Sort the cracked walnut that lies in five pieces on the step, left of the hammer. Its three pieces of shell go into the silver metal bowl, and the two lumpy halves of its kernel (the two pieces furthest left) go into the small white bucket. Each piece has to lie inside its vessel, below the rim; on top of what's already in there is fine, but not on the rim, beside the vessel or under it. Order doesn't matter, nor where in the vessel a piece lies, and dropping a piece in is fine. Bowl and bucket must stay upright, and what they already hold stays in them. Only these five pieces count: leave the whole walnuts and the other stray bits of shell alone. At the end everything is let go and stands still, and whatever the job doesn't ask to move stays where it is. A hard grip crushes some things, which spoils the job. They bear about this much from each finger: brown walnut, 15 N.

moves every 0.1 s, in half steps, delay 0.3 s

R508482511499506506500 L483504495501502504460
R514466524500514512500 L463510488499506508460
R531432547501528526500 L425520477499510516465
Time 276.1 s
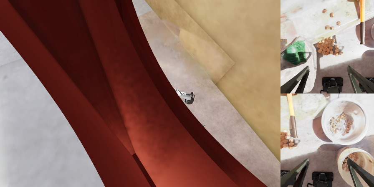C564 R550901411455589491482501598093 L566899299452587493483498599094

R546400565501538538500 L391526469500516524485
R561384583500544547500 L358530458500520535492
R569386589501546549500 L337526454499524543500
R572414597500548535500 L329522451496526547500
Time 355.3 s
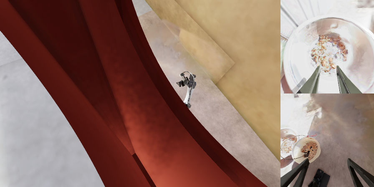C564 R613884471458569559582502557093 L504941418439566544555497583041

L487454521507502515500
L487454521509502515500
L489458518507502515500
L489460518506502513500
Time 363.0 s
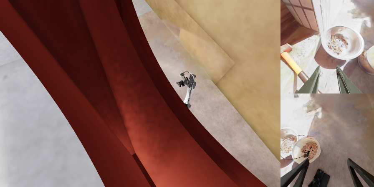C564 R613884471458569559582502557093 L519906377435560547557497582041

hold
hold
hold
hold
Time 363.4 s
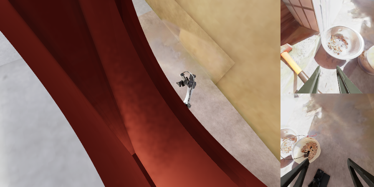C564 R613884471458569559582502557093 L519906377435560547557497582041

done
